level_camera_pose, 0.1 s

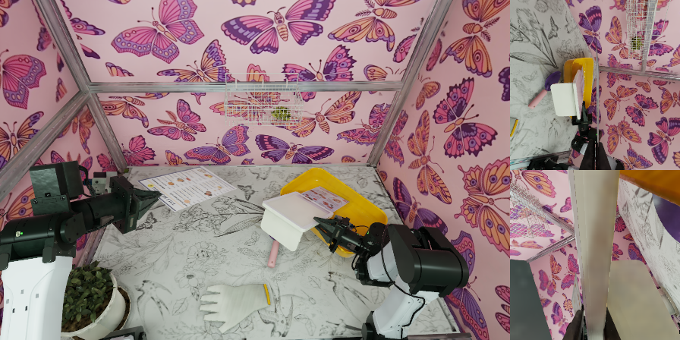R 203 698 462, -83 1 56, -26 88 -41, 12. L -212 457 369, 59 43 68, 27 -90 34, 0. Camera 852, 1 71 70, 100 -2 0
R551675365417501556474588459012 L447614342559543568527410534000

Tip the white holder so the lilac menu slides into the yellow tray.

R551675364417501556474587459000
